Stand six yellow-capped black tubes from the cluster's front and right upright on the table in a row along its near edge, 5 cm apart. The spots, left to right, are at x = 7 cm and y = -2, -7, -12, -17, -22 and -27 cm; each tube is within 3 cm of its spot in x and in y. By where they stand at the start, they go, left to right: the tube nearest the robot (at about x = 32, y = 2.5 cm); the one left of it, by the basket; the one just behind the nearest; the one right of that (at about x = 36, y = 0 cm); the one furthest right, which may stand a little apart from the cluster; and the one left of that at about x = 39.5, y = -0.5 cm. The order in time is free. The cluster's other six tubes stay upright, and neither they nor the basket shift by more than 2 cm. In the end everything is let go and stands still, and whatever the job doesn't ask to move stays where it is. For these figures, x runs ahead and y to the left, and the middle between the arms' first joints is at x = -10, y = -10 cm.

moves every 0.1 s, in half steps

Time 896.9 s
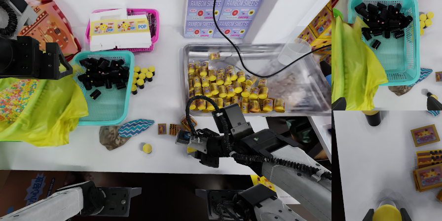C564 R521629275447584515524498597031 L434569311501589546600499500094

R491518506501496504500
R491516506
R491512505
R492510501
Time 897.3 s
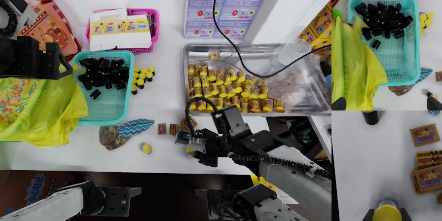C564 R521631276447583516524497597031 L434569311501589546600499500094

R492506501
R494506499
R494508497
R494508497
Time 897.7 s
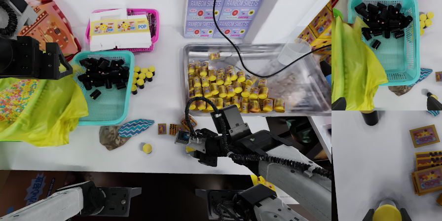C564 R521631276446583515523497597031 L434569311501589546600499500094

R494506497
R496502499
hold
hold
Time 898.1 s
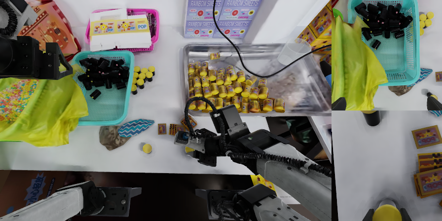C564 R520632276445583514523498597031 L434569311501589546600499500094

hold
hold
hold
R500500500500502500517
R500500500500502500517
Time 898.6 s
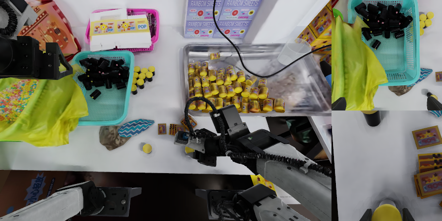C564 R520632276445582514522498597042 L434569311501589546600499500094

R500500500500502500511
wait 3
R506474499
R510444502
R494412533500508500500
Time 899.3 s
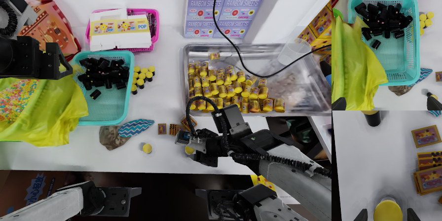C564 R521629276445582515524498597047 L434569311501589546600499500094

R474388566500514500500
R446410600498528500489
R433450614492544497489
R425490625491558494494
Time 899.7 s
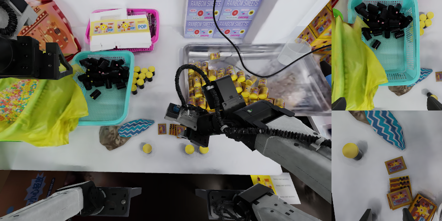C564 R511617290446582519534501594037 L434569311501589546600499500094

R423496647499570496500
R417492668509576497500
R414486678512578500500
R413488680514574500500
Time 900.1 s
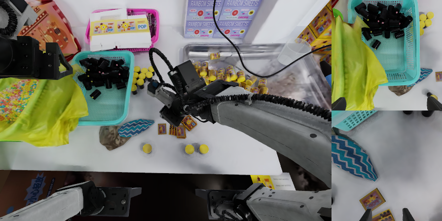C564 R497620310457585530560503580037 L434569311501589546600499500094

R416490678514570500500
R419500669514554500500
R421508659514540499500
R437514627513526498500
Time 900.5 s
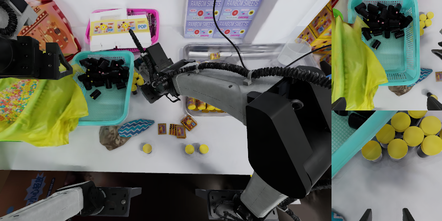C564 R482623334464584540576502564037 L434569311501589546600499500094

R450518599511516498500
R468514565509510495500
R475510550507508495500
R486504532507508495500
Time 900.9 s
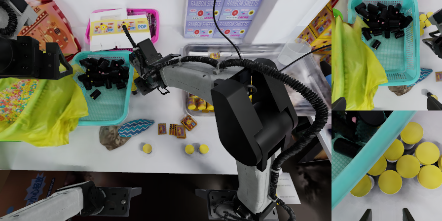C564 R477627343464583543578502562037 L434569311501589546600499500094

R492500523507506495500
R497500516505506493500
R497500516505506493500
R497498516505506495500
R497500516505506495500
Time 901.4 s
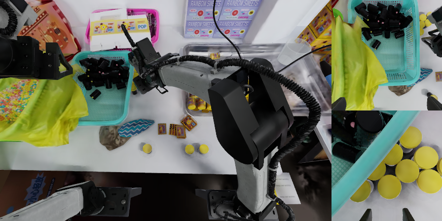C564 R476626344465583544579501561037 L434569311501589546600499500094

R500502512505504495500
R501502508503502494500
R501502504
hold
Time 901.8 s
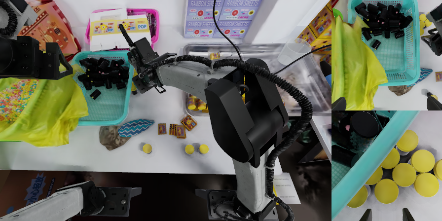C564 R476627345468583546580498560037 L434569311501589546600499500094

hold
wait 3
R495506503
R490514508
R485518514
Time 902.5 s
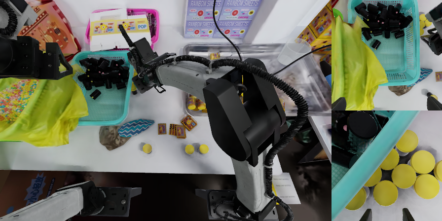C564 R475628346468583546580498560037 L434569311501589546600499500094

R485518514
R485512514
R488506512
R490502512
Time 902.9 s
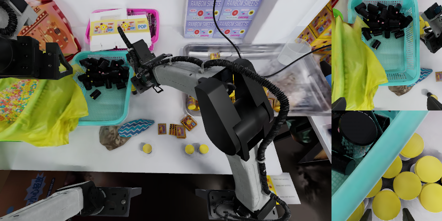C564 R474630348468583545580498560037 L434569311501589546600499500094

R492502509
R493504507
R495506505
R495506505
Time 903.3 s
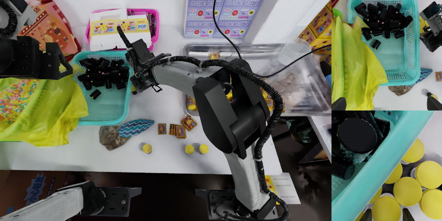C564 R473631349468583546580498560037 L434569311501589546600499500094

R495504505
R495502503
hold
hold
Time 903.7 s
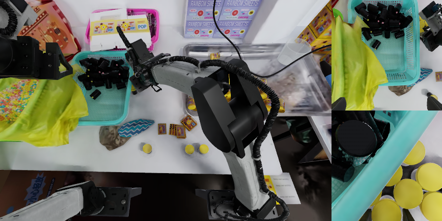C564 R472631349468583546580498560037 L434569311501589546600499500094

hold
R500502500500500502488
R500500500500500502488
R500500500500500502493
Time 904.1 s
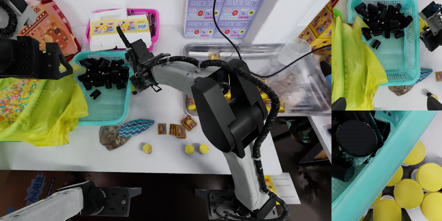C564 R472631349468583546580498560031 L434569311501589546600499500094

R500500500500500502494
R505490493500500502494
R513480484500500502504
R529450462
R545420441500498500500
R559408421500476500500
R559400417503454505500
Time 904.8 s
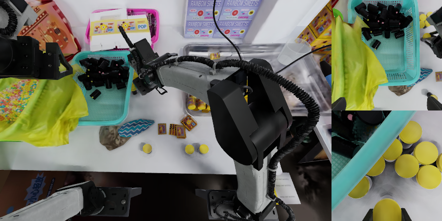C564 R478625341468584543577497563031 L434569311501589546600499500094

R553418420503444505500
R552442426501444504500
R534466445499460504500
R516480456499472504500
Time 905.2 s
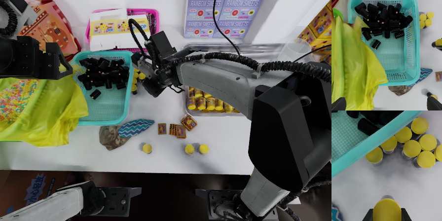C564 R485618334459584536563497578031 L434569311501589546600499500094

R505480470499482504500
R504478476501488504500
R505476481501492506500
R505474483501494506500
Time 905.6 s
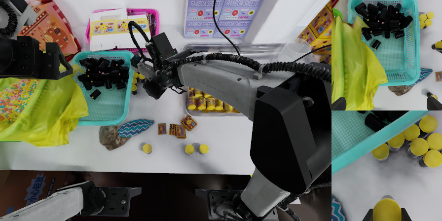C564 R485618331457584534559498581031 L434569311501589546600499500094

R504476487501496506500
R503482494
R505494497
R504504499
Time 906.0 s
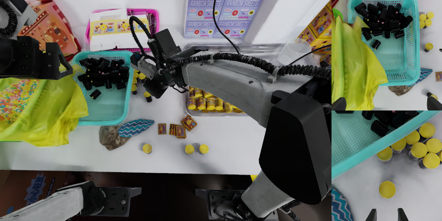C564 R485615330454582534557498582025 L434569311501589546600499500094

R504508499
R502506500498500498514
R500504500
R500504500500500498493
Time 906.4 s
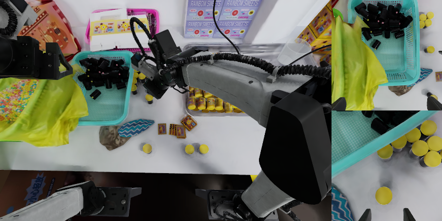C564 R486615330454583533557499582035 L434569311501589546600499500094

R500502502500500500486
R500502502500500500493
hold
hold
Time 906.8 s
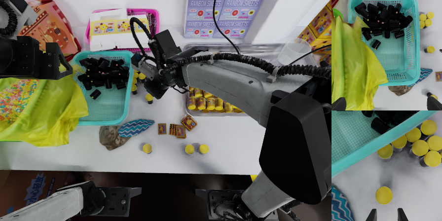C564 R486615330455583533557499582025 L434569311501589546600499500094

R500510488500518500521
R501520474500534500521
R502528476502558498510
R494516489508574501500
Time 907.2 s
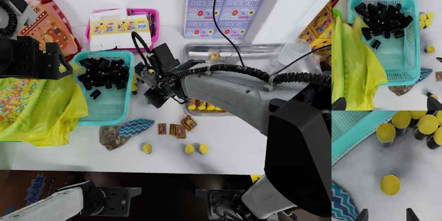C564 R487622324462586534568501574046 L434569311501589546600499500094

R488510510513584504500
R496512524515592505500
R501514529515574505500
R501522529513552504500
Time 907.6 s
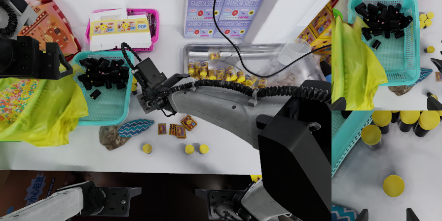C564 R484624323475585547588499548046 L434569311501589546600499500094

R506526523510534502500
R505526517506522499500
R502522513504514499500
R500518512504510499500
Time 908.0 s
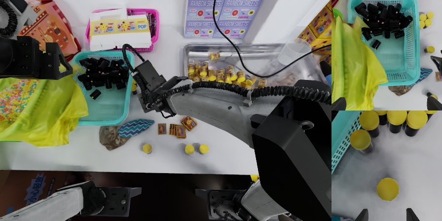C564 R485625324478584550591500541046 L434569311501589546600499500094

R500518510505510497500
R500518510505508497500
R499516506505506497500
R499510504
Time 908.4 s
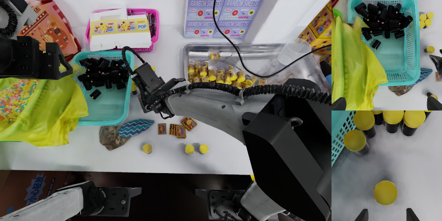C564 R485627325480583552592498538046 L434569311501589546600499500094

hold
hold
hold
hold
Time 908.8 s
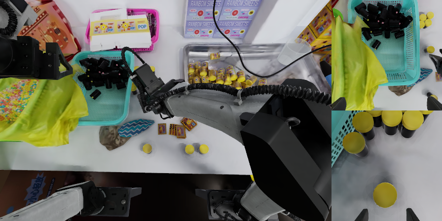C564 R484627326481582553593498537046 L434569311501589546600499500094

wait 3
R495510503
R492516511
R489520514
R486512520
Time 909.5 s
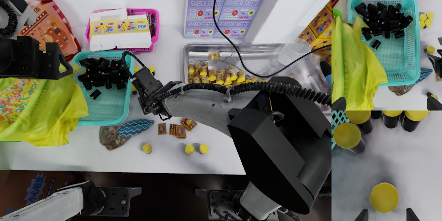C564 R485631326483584552593497537046 L434569311501589546600499500094

R483496525
R481486529505500505500
R480480531505500507500
R480476531507500507500
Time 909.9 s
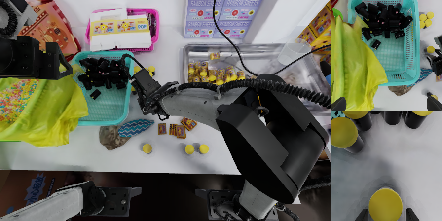C564 R484634327483585551593496537046 L434569311501589546600499500094

R483478529505500507500
R483480525505500505500
R485478526505500505500
R488478522505498505500
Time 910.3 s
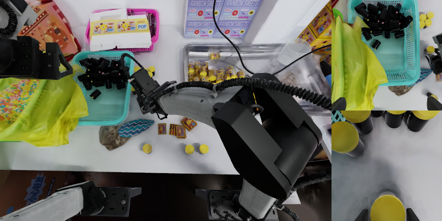C564 R483635328483585551593496537046 L434569311501589546600499500094

R490476523505500505500
R488476522505498507500
R486476520505498507500
R486476520505498505500
R489480518505498505500
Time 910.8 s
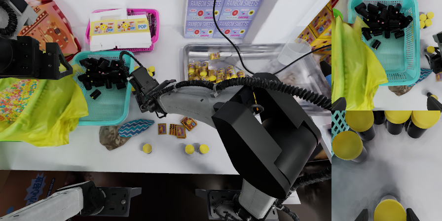C564 R481633330482583552593497537046 L434569311501589546600499500094

R494488511
R501498504
hold
hold
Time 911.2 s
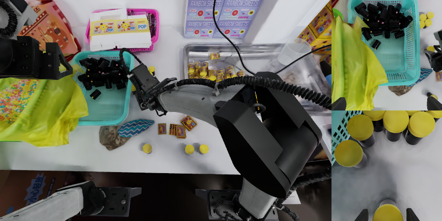C564 R481632331481583553593497537046 L434569311501589546600499500094

R496502497
R496502497
hold
hold
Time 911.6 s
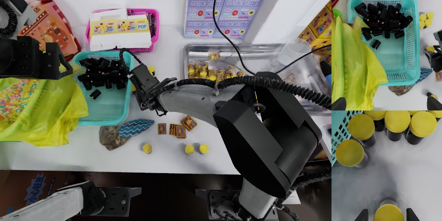C564 R481632331481583553593497538046 L434569311501589546600499500094

R498500498498500500479
R500500498498500500479
R500498498500500500490
R500498498500500500494
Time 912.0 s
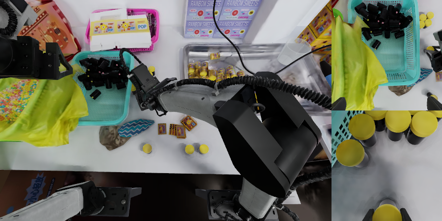C564 R481632331481583553593498538031 L434569311501589546600499500094

R504488489500502500494
R510478479500502500494
R522448457500500500504
R538420436
R554408412500478500500
R559414405500456500500
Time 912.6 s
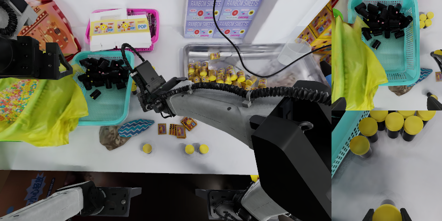C564 R485622324477581553591498542031 L434569311501589546600499500094

R563446408496448497500
R562474415495446493500
R544494437493462493500
R525502452493474495500
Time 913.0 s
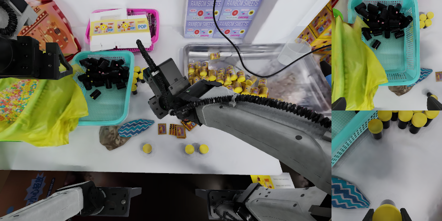C564 R493616315467581548580497560031 L434569311501589546600499500094

R512502466494486497500
R513502472496492497500
R514502476496496497500
R516500476
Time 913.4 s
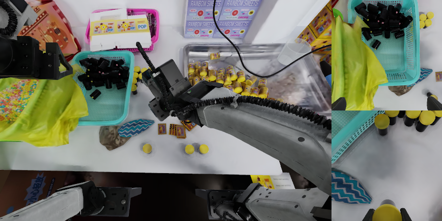C564 R493616313466582545577497564031 L434569311501589546600499500094

R513496482
R508496489
R505498497
R502504498
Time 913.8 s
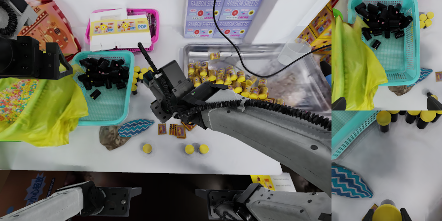C564 R494615312465583545577498564031 L434569311501589546600499500094

R502504498
hold
hold
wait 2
R509500473500484500500
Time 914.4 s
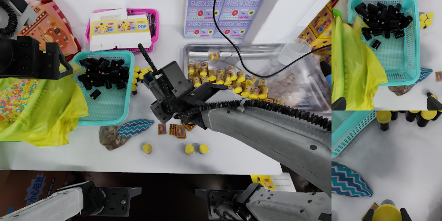C564 R494616311465583544576498565031 L434569311501589546600499500094

R518502446500466500500
R523500425500446502500
R520496420502434502500
R515498417502424502500
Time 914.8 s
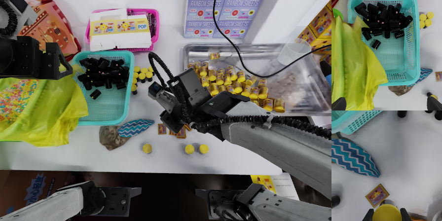C564 R500616301456583536561498579031 L434569311501589546600499500094

R514504411500420502500
R519510392498426500500
R527512373498434502500
R525532381498452502500
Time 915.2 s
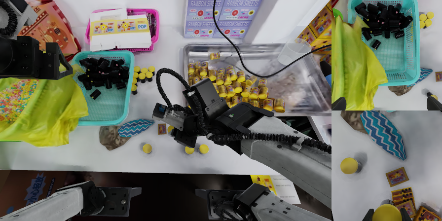C564 R506617287447582521533497594031 L434569311501589546600499500094

R519550402498470502500
R509562439496482501500
R495558469498490502500
R482536497503492507500
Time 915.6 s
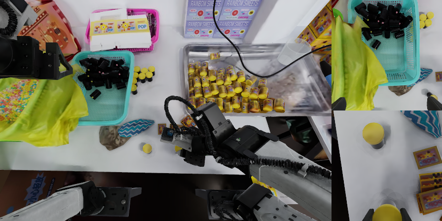C564 R511627276448584514526500597031 L434569311501589546600499500094

R477526506505494507500
R479524506503494507500
R481522503503494507500
R484518501501494504500
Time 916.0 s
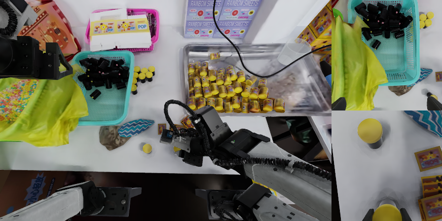C564 R510631276447584515526498597031 L434569311501589546600499500094

R484514501501494504500
R484508501501494504500
R486506498499494504500
R487506496499494504500
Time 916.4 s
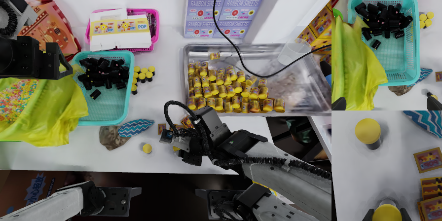C564 R510631277447583516526498597031 L434569311501589546600499500094

R489506496497494504500
R489506496497494504500
R489504496
R492502497
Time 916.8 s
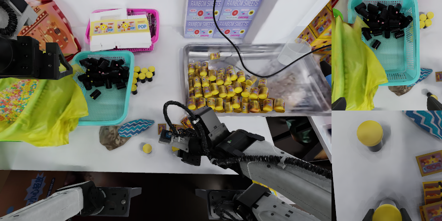C564 R508632277445582515524498597031 L434569311501589546600499500094

R496502497
hold
hold
hold
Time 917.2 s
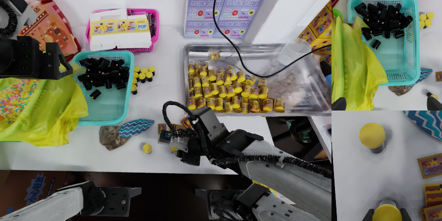C564 R508632277444582514523499597031 L434569311501589546600499500094

hold
R502502498500502498515
R502502498500502498515
R502502498500502498511
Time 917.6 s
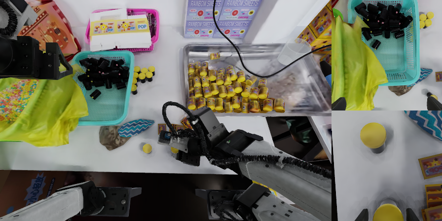C564 R508632276444582514523499597045 L434569311501589546600499500094

hold
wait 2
R508468503
R513438504
R496406544503508505500
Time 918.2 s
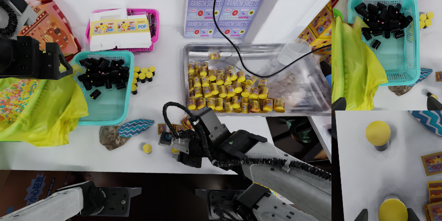C564 R509629276445582513523499597046 L434569311501589546600499500094

R475382585508512512500
R449410625510522522490
R435450637509528530490
R423486647511534541495
